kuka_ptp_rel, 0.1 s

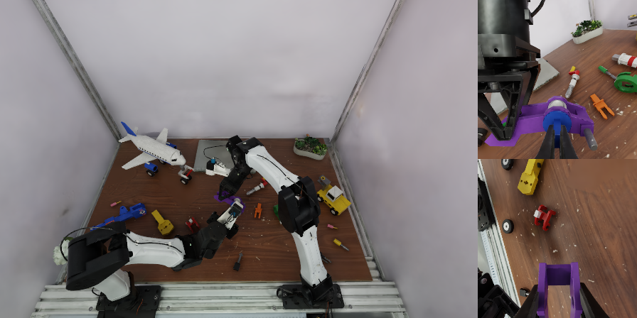R joints 30 124 113 -77 -36 -33, 319 -2 144, -27 51 -82, 83 -30 -46, 36. L joints -68 95 37 38 -40 8, 258 -38 143, 87 -42 -25, -49 -80 -35, 7. Camera -120 -53 896, 63 -1 -78, -1 -100 1

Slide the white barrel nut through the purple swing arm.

R: PTP_REL {A1 0.00, A2 0.00, A3 0.00, A4 -0.14, A5 -0.06, A6 0.01}
R: GRIP(22.3)
L: PTP_REL {A1 0.05, A2 0.07, A3 0.07, A4 0.00, A5 0.07, A6 -0.02}
L: GRIP(23.5)
